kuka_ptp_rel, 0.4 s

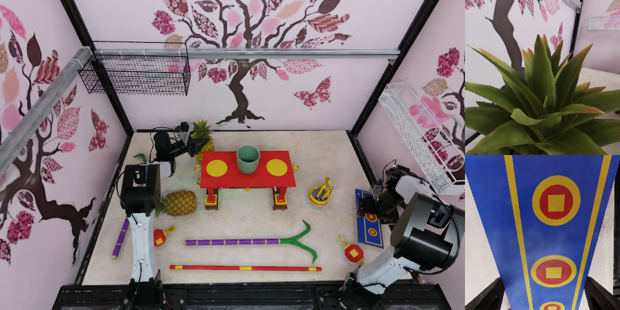R joints -31 98 64 -56 0 -14, 252 -454 53, 0 -1 -100, -28 -96 1, 83. L joints 2 136 87 49 59 -2, 580 177 149, 53 -85 0, -84 -53 4, 39. Camera -118 65 880, 63 -1 -77, -1 -100 0

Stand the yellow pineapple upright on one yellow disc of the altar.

R: PTP_REL {A1 1.06, A2 -0.45, A3 3.76, A4 -4.33, A5 0.02, A6 1.07}
R: GRIP(41.3)
L: GRIP(0.0)
